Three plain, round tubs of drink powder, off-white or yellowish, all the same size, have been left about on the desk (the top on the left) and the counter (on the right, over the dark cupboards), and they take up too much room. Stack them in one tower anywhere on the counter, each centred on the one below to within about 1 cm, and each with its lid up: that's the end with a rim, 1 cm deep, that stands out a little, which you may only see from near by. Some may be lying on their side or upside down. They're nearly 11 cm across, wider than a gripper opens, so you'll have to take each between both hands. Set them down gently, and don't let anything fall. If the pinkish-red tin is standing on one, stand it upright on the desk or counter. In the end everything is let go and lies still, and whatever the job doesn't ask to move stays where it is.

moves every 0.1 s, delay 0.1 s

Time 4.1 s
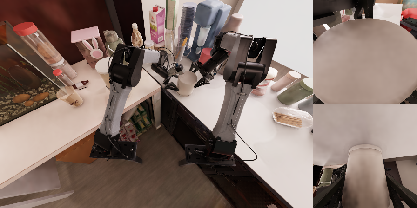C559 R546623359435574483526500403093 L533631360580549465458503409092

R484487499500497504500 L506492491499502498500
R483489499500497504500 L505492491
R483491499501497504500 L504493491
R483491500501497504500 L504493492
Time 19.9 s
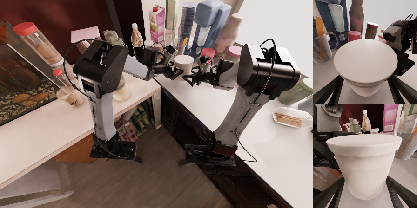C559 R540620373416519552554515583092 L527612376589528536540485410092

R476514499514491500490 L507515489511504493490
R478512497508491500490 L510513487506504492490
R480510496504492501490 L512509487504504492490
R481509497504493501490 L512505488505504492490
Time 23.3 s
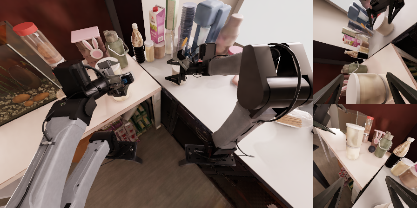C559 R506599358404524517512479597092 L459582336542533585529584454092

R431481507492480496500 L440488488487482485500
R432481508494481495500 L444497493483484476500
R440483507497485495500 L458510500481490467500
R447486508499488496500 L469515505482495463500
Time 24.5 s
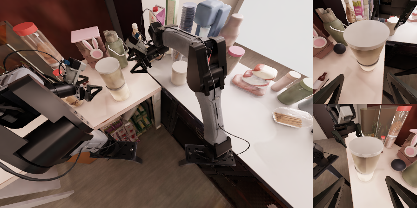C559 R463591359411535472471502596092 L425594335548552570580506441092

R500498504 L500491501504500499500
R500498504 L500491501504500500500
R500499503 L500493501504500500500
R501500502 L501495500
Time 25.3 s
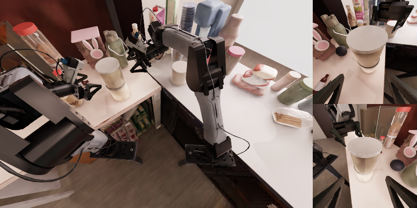C559 R463591360411535473471501596092 L425592336548549573580508441092

hold
hold
R492504496496502498500 L506510507495502496500
R485508492493503497500 L512520514492504493500
R476513489492503496500 L519529521490507491500
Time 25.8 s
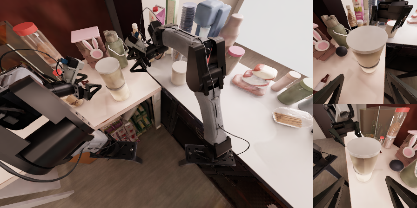C559 R462591361410535474472500596092 L425592337549549572580508440092

R470514483493501496500 L523535522488507490500
R469517483494500497500 L525535518488506491500
R471526485494500497500 L524533514488505492500
R477523482494498498500 L522525509491504493500
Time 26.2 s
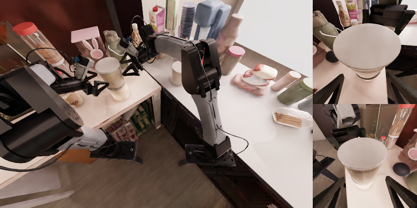C559 R452595358410535473472502596092 L431598345558548565574502432092

R481519478494496498500 L520518505495504494500
R486511477495495499500 L517516501496504495500
R488504478497495500500 L516515498496503495500
R490503480497496500500 L515514497496503494500
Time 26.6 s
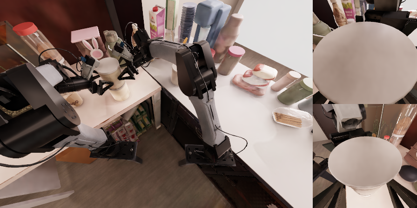C559 R447598355411535471470504595092 L434601348561548563571501430092

R490504480497496500500 L515514496495503494500
R490504480497495500500 L515514496495503495500
R490504480497495500500 L515514496495503495500
R490503480497495500500 L515514496495503495500
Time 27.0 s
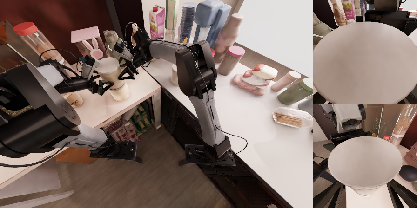C559 R447598355411534471470504595092 L434601348561547564571501430092

R490503480497495500500 L515514496495503495500
R490503480497495500500 L515514496494503495500
R490503480497495500500 L515514496494503495500
R490503480497495500491 L515514496495503495491
R490503480497495500491 L515514496494503495491
R490503480497495500492 L515514496494503495492
R491503480497496500490 L514514496494503495490
R491503480497496500490 L515513496495503495490
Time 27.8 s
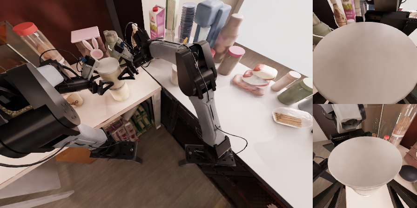C559 R447598355411534471470504595092 L435601348561547564572501430092

R492486481500494504490 L515501499497503495490
R493468481503493507490 L516489501499503494490
R505457483503495507490 L525478504498504494490
R518445485504497508490 L533467508498504494490
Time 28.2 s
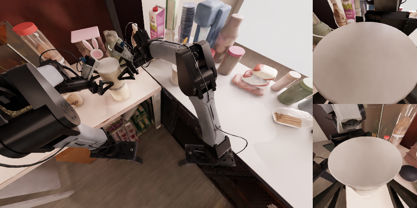C559 R447598355411534470470505595092 L435601348561547563572500430092

R538442493504503508490 L554462515499511494490
R553442498504508507490 L569461520501516494490
R562451501503513506490 L579468523501521493490
R563460501502515505490 L580475523501523494490
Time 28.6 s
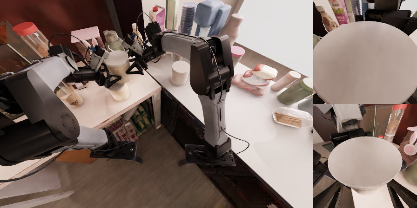C559 R462590358408535480481506598092 L449593352567549556564500423092

R563468501501517504490 L582481522501526494490
R562473503501517504490 L584484521502528494490
R560475503502518504490 L584486520502529494490
R559477503503518504490 L585486518503530494490
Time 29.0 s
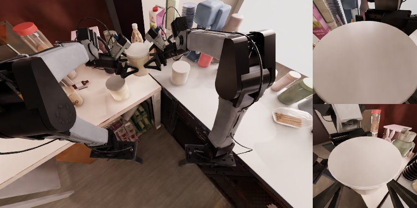C559 R486586363407536503505506600092 L472589361579548538543500410092

R559479503504518504490 L586487516503530493490
R557480503505517504490 L587489515503530493490
R556482504506515504490 L588492513502529493490
R555483504507514504490 L589494511501528493490
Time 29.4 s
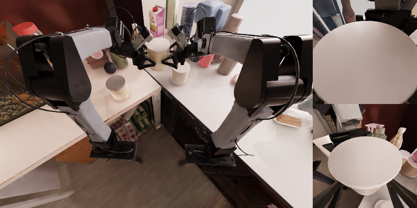C559 R509586368411536527531505595092 L495589370586548516518500402092

R551487505506510504490 L586501507500525493490
R547491506505508504490 L585507504499523493490
R538493504505504504490 L575512499497519494490
R530498502503502505490 L566517494496517495490
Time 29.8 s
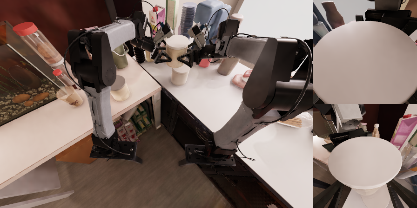C559 R530587374418536545549503587092 L517591377588547499498501400092

R513500498503498505490 L549521487494513497490
R502498495503496505490 L537520482494510497490
R495491493504495506490 L529514480495509497490
R493486493506494505490 L527509480496508497490
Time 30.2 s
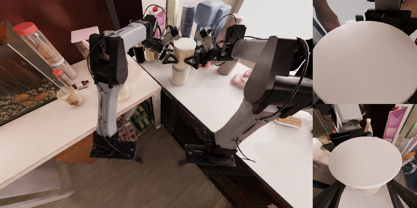C559 R538592375421537549554505584092 L525596380588547493493498400092

R493486493505494505490 L527508480496508497490
R492485493505494505490 L527508480496508497490
R493485493505494505490 L527508480496508497490
R493485493505494505490 L527508480496508497490
R492485493505494505490 L527508480496508497490
R492485493505494505490 L527508480496508497490
R492486491504494508490 L527506478497508496490
R492487490502494510490 L527503476498508495490
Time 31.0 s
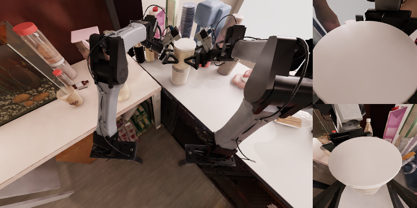C559 R538592375421537549554505584092 L525596380588547493493499400092

R494491489504494512490 L526504476499508494490
R495492489505494513490 L524502475500508493490
R495493490505494512490 L523502477500508495490
R495495491505494510490 L521503478499507496490
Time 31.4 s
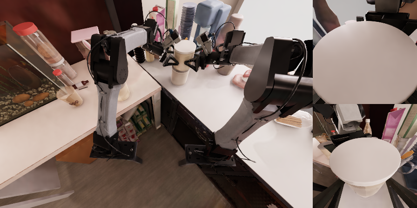C559 R539596376421533551555503584092 L526599380590544494492501400092

R495496492503495508490 L521505480499507497490
R495499491500496506490 L520509479497506499490
R495497491500496506490 L521508479497507499490
R494498492500496505490 L522511479497506499490
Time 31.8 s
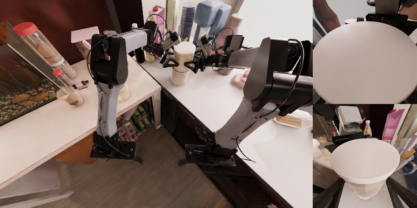C559 R539597376420530551554502584091 L526601380590544494493501400092

R494498492500496505490 L522511479497506499490
R494498492500496505490 L521511478496506499490
R493498491499496505490 L520511478496506500490
R493497491499496504490 L520511478496506500490
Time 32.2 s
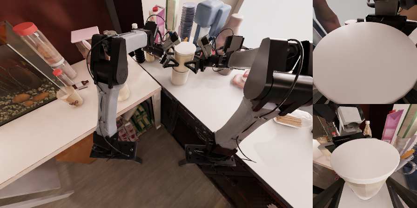C559 R540598376419529552554502584091 L526601380590543494493502400092

R493497492499496504490 L520510478496506500490
R493497492500496504490 L520510478496506500490
R493497492500496504490 L520510479496506500490
R493497492499496504490 L520510478496506500490
R507493491501500501514 L504497492500502500514
R520489491503505499500 L488484505504498500500
R530487484504510498500 L478477506508500499500
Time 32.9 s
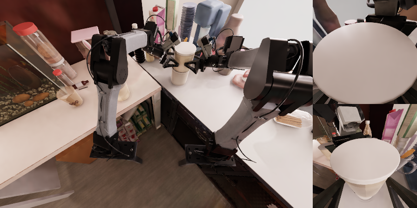C559 R540598375419529551554504584092 L526601380590543494492501400092

R537484477504513497500 L470470506512502498500
R540479470512516490500 L457466503511501498500
R539477467519518482500 L449466497508500498500
R520472466526513472500 L442474484504497498500
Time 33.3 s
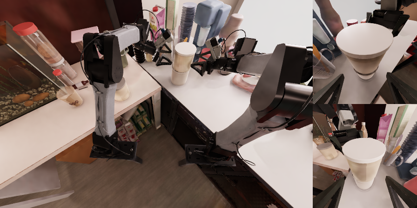C559 R548594368426529561563498577092 L515597380589544494494500400092

R503468468530507465500 L439483475502494498500
R482471474530499463500 L438494462500490498500
R468478478527493463500 L440503457499488499500
R456490485520487467500 L442506456501485499500
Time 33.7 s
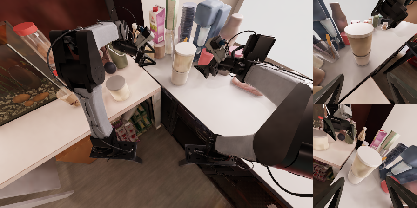C559 R545582357437530571558457569092 L492592372590543503504499400092

R451497489516485470500 L442507457503483500500
R446501496511482475500 L443508456505480500500
R444498501508481479500 L443509456506478500500
R442507505501480483500 L444513456507476501500
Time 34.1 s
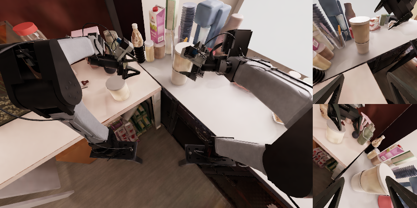C559 R523582352429541558527440576092 L471593358587542526526505404092

R440515506495480486500 L445516458508474502500
R439521508489481491500 L447520460509472503500
R439523509485482494500 L450522462509471503500
R440526510481484497500 L454528466507470503500
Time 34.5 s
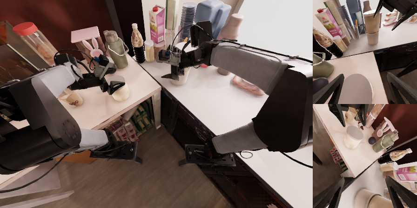C559 R500590352423557530498451587092 L450596344571539558556519419092

R440527511479486500500 L457533470504471501500
R441528510478488502500 L463541476497473496500
R441528509476490503500 L468546480493475491500
R447525508478492504500 L478548486489481486500
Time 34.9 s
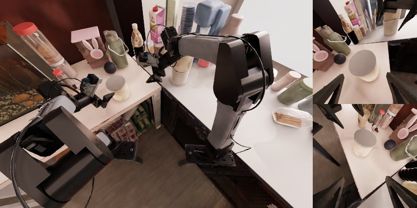C559 R479604355423564499480478595092 L434605335546536581577529444092

R453522508481494505500 L485548489486485483500
R465516507486496504500 L492543493486490484500
R473511507489497503500 L495538494488492487500
R485502505494499503500 L498527495491495492500
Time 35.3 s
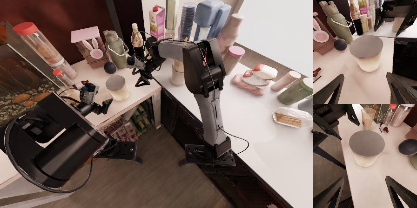C559 R463615357424561479473498596092 L427616333538538584587515453092

R493496505498500503500 L501519495492496494500
R499493504500501503500 L502514496494497496500
R500493504 L502513496495497496500
R501495504 L503512496495498497500
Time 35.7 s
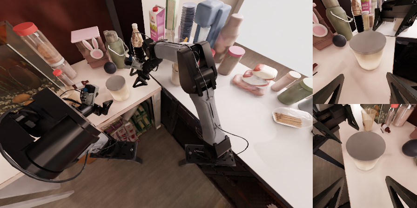C559 R460616358423559476472502596092 L427619333538539584589511455092

R501495504 L503512496495498497500
R501495503 L502510497496498497500
R501496503 L502507498497499498500
R502497502 L501503499
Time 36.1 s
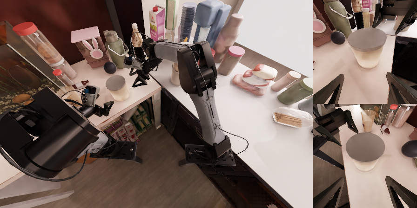C559 R460616358422558476472501596092 L427622332537541583590507456092

R502497501
R501498500
R501498500
R501498500
R501498500
hold
hold
R501498500
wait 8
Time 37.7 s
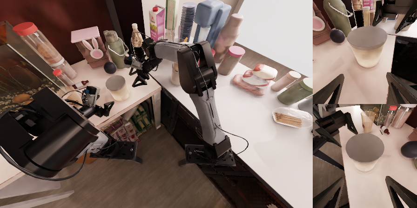C559 R460615358422558476472501596092 L427622332537542583590506457092

hold
hold
hold
R496511497497501498500 L501502510499502497500
R491520495495502496500 L503505521497504495500
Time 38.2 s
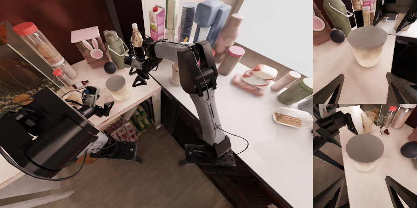C559 R460615358422558476472501596092 L427622332537541583590506456092

R482526493495502496500 L508510530496506494500
R475530492495502496500 L509512534495506494500
R468535486496500496500 L512514533496507495500
R465541482495498497500 L514514532497507497500
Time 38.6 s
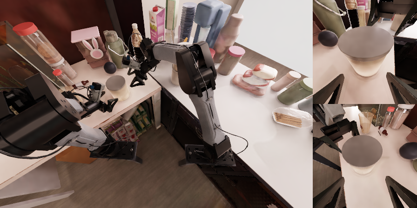C559 R456616358421557479474499596092 L432626341548541578585502447092

R471538477493496497500 L513507523500506498500
R478531473492495498500 L511501513502504498500
R484521476493495499500 L507499506502502498500
R486516476493495499500 L508500502502503498500
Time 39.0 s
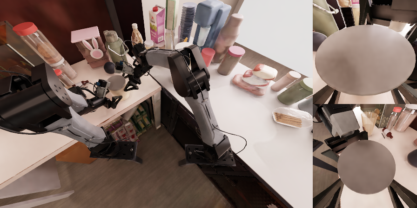C559 R448620354421556477471499596092 L435629347553540575581501442092

R487515475493494499500 L508500501501503498500
R487515475493494499500 L507500501501503499500
R487515475493494499500 L507500501501503499500
R487515475493494499500 L507500501501503499500
